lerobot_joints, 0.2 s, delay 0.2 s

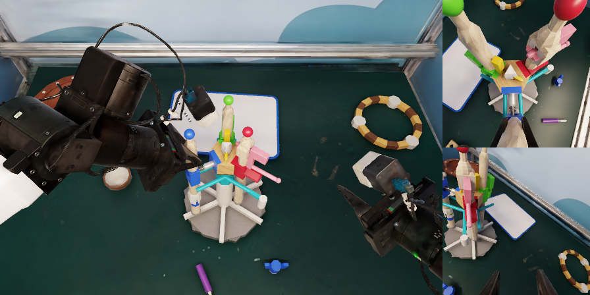R joints 25 31 44 -36 -2 -23, 220 -196 274, 82 42 -40, 55 -75 35, 37. L joints -34 81 82 -52 21 22, 274 53 259, 29 -62 -73, -90 -44 2, 17. Camera 4 10 703, 54 -1 -84, -1 -100 1
{"right_j1.pos": 25.1, "right_j2.pos": 31.3, "right_j3.pos": 44.2, "right_j4.pos": -35.7, "right_j5.pos": -2.0, "right_j6.pos": -23.3, "right_grip.pos": 38, "left_j1.pos": -33.6, "left_j2.pos": 81.0, "left_j3.pos": 81.6, "left_j4.pos": -51.8, "left_j5.pos": 20.8, "left_j6.pos": 22.4, "left_grip.pos": 18}

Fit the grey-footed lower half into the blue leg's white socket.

{"right_j1.pos": 25.1, "right_j2.pos": 31.3, "right_j3.pos": 44.2, "right_j4.pos": -35.7, "right_j5.pos": -2.0, "right_j6.pos": -23.3, "right_grip.pos": 39, "left_j1.pos": -34.0, "left_j2.pos": 81.3, "left_j3.pos": 81.6, "left_j4.pos": -50.5, "left_j5.pos": 20.0, "left_j6.pos": 22.0, "left_grip.pos": 0}
